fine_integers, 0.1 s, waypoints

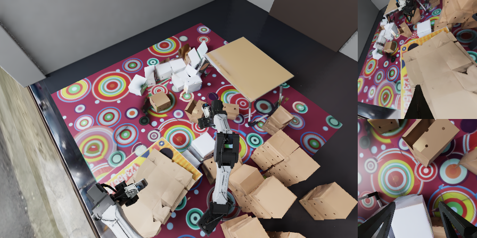R 368 -508 212, 39 -8 -92, -46 -88 -12, 85. L 347 37 369, 13 -75 -65, -91 17 -37, 0. Camera 85 36 1260, 35 -37 -86, -72 -69 0
36830,-50825,21192,-29611,7617,-6362,8502,34741,3678,36887,14742,-20978,10677,0

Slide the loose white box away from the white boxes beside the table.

32590,-47028,22608,-29151,5715,-5543,7708,34659,3656,36869,14794,-20988,10678,0
